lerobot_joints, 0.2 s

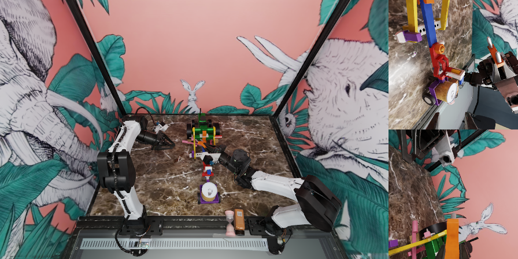R joints 43 82 35 45 -6 -55, 308 6 236, 66 75 -2, 45 -37 81, 12. L joints 3 105 92 -88 61 15, 317 171 219, -6 -88 -47, -7 -47 88, 23. Camera -118 71 880, 63 -2 -77, 0 -100 2
{"right_j1.pos": 43.3, "right_j2.pos": 81.8, "right_j3.pos": 35.3, "right_j4.pos": 45.4, "right_j5.pos": -5.7, "right_j6.pos": -55.5, "right_grip.pos": 13, "left_j1.pos": 2.7, "left_j2.pos": 104.7, "left_j3.pos": 91.6, "left_j4.pos": -87.8, "left_j5.pos": 60.7, "left_j6.pos": 15.1, "left_grip.pos": 25}

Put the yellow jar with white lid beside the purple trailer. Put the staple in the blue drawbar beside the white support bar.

{"right_j1.pos": 40.8, "right_j2.pos": 80.7, "right_j3.pos": 44.3, "right_j4.pos": 20.1, "right_j5.pos": -7.7, "right_j6.pos": -53.8, "right_grip.pos": 0, "left_j1.pos": 8.4, "left_j2.pos": 98.8, "left_j3.pos": 82.5, "left_j4.pos": -86.1, "left_j5.pos": 57.6, "left_j6.pos": 33.1, "left_grip.pos": 25}
